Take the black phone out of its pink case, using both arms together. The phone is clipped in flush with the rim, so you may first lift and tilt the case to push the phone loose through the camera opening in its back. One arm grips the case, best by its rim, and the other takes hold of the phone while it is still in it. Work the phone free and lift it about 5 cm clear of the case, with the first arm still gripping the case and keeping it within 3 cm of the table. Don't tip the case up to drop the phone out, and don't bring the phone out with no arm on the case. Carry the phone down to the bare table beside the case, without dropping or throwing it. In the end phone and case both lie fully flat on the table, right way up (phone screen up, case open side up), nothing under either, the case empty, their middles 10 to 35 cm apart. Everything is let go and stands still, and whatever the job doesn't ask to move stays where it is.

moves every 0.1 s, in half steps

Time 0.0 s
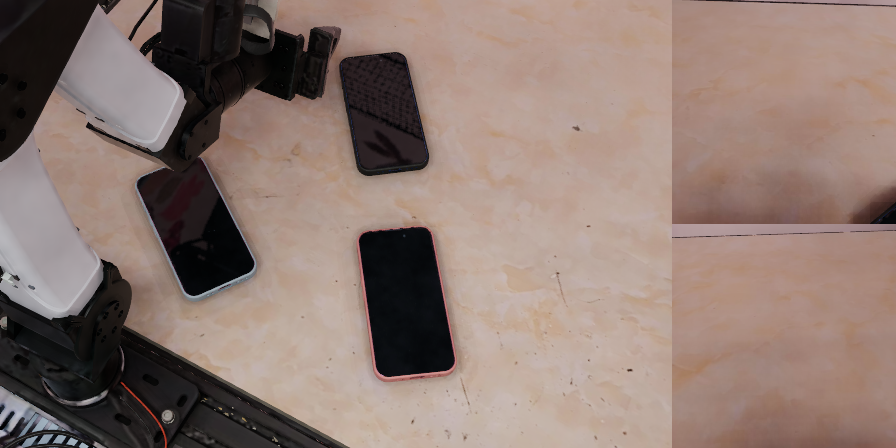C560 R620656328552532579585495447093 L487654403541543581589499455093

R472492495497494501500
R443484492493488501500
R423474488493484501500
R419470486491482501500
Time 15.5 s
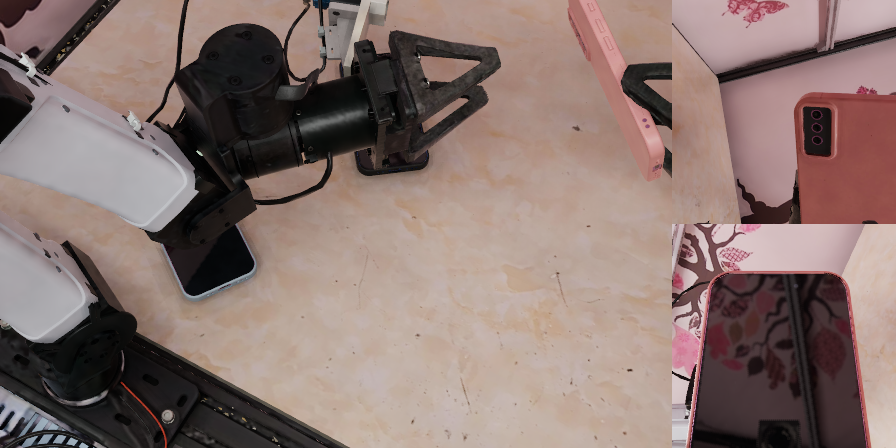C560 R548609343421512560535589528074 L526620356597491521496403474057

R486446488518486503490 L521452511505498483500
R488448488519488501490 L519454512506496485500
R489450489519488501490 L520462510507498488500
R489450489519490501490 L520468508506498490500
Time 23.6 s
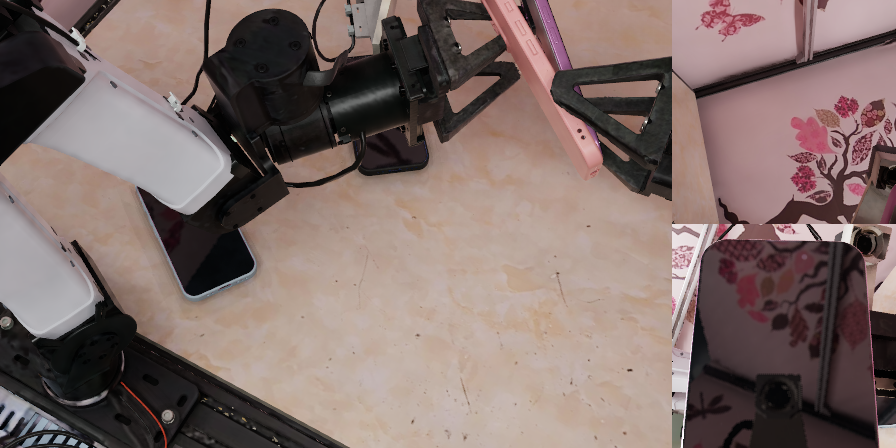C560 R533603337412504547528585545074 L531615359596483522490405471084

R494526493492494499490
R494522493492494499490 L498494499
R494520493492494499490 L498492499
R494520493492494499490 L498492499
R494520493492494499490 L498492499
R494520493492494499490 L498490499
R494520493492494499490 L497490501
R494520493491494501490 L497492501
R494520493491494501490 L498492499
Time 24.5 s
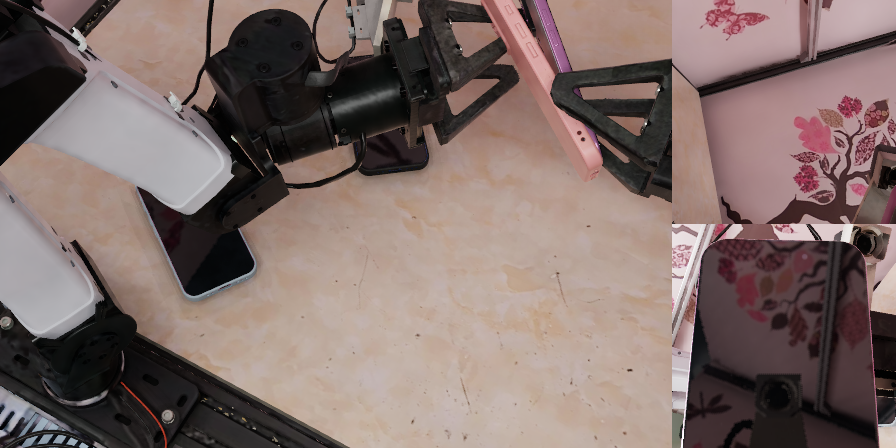C560 R533603337412505547528585545074 L531615359596484523491404472084

R494520493491496501490 L498490499
R493518491491496501490 L498490499
R493518491491496501490 L496488498
R492518492491496501490 L497488497
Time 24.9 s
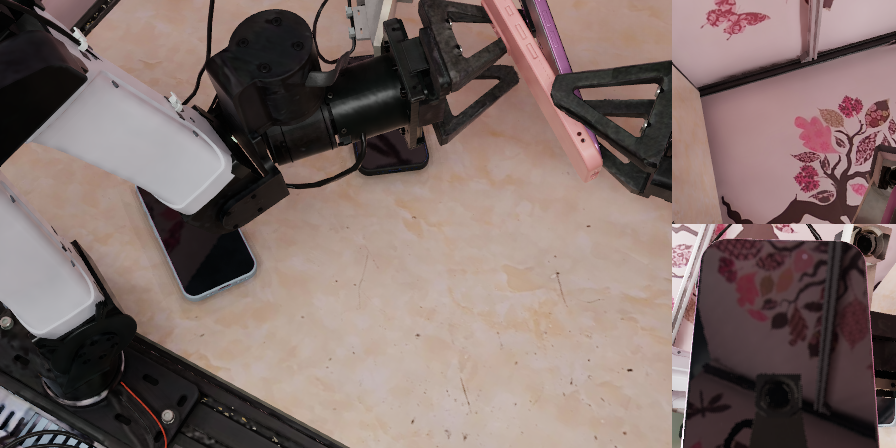C560 R533603337412504547528585545074 L531616359596485522491404472084

R492518492491496501490 L498490499
R492518492491496501490 L498490499
R492516492489496500490 L496488498
R492518492489496500490 L496488498
R492518492489496500490 L498488499
R492516492489496500490 L498490499
R506514496496498490490 L471494492
R518510499502502479490 L443500485
R532510500506504470490 L427502478499498497500
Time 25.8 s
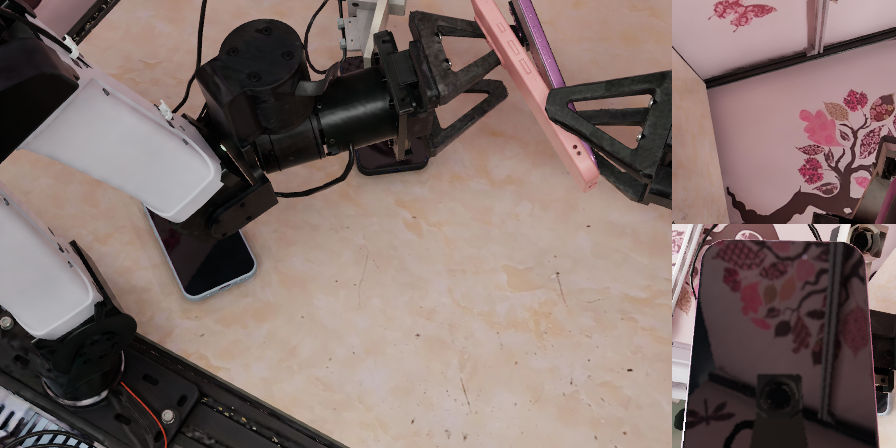C560 R533606336410509544531584546074 L528618357597487521493404473084

R551500508512512466490 L421492482499496497500
R573508513518514462490 L443494485493494506500
R589524515519518458490 L465508485487496516500
R575522513516516466490 L484528487483498521500
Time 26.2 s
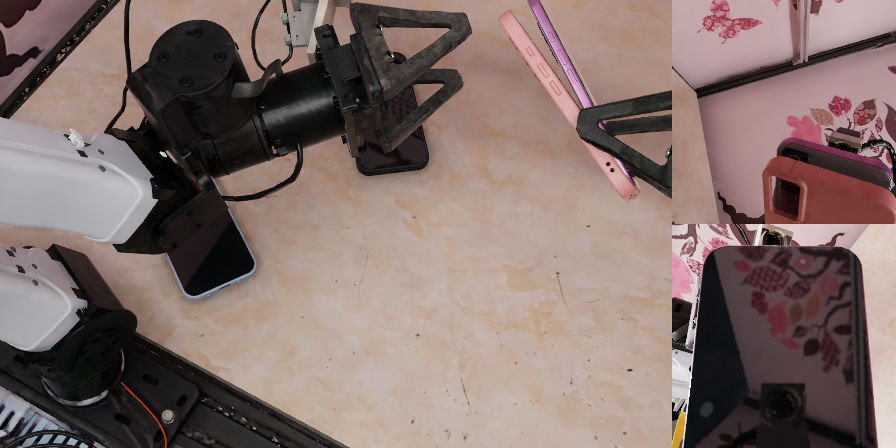C560 R541611336414520546543577547074 L519612354596484524491404472084

R567528510520512463490 L500554496475498533500
R567536510521510459490 L512560498471496540500
R562532513521510461490 L512546496475496535500
R553548509521512455490 L509538495474494537500
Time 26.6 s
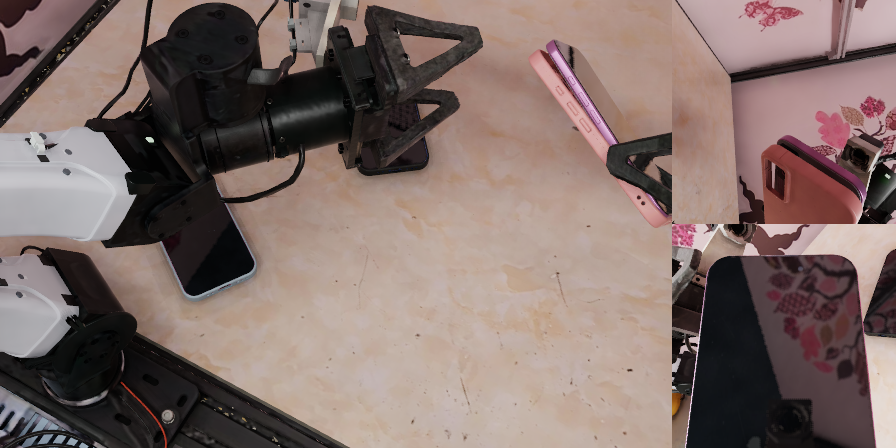C560 R548618334417529548554567552074 L520616353597500526505402483084

R540564503521512448490 L508546497471492544500
R524578495521512444490 L509550495467492549500
R513590484520514441490 L508550492467492549500
R512558488518512451490 L498552495472492541500
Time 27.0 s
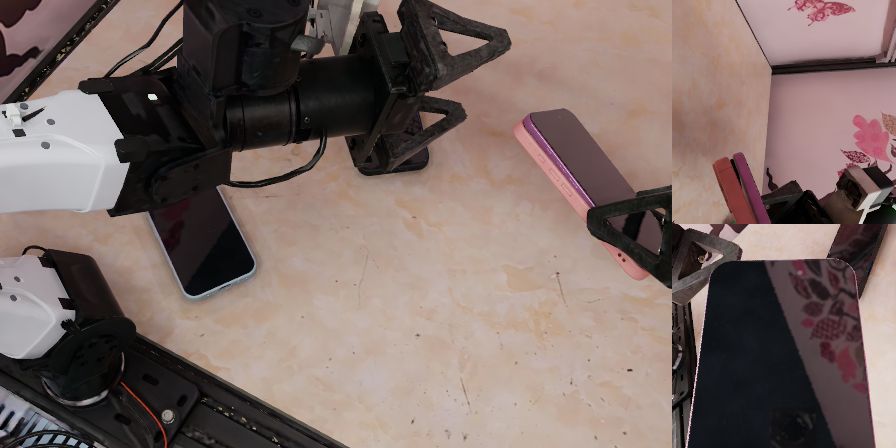C560 R548633330425544549566552554074 L524616353594520526522403494084

R514546497525514450490 L496558494472492542500
R517542505530514448490 L497560492468492545500
R517536505527514455490 L499546493475494535500
R519542506527516455490 L498542490475494535500
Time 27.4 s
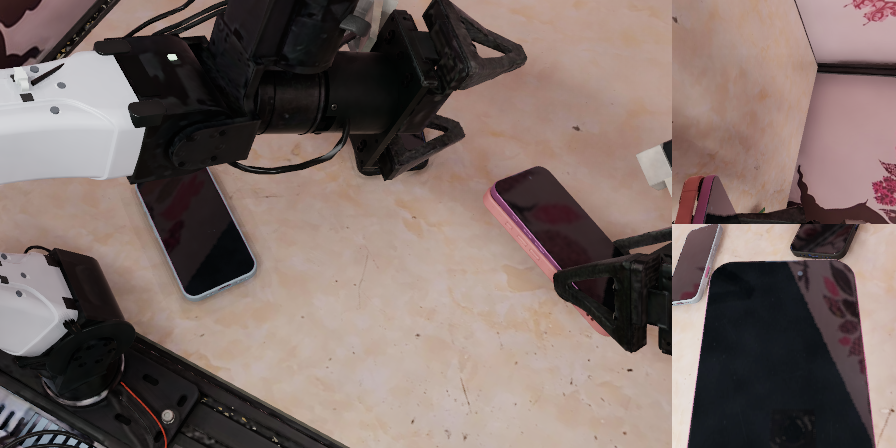C560 R545643325434555551574536557074 L526621352589539525539408506084

R521544511531518450490 L496548490472494541500
R522528515530516458490 L496542490475494535500
R521532517531516457490 L496544488474494537500
R522532524534518455490 L493552486471492540500
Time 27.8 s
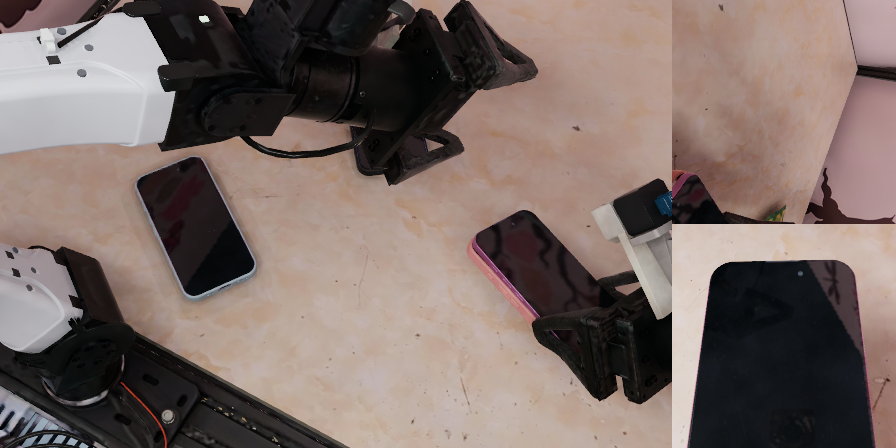C560 R544655321444563554578519559074 L528624352581554522552416516084

R523518527531518463490 L492544488475494533500
R525522530527518470490 L491546485474494537500
R529524540530520475490 L488548482472492541500
R529540540525518480490 L495552481468492547500
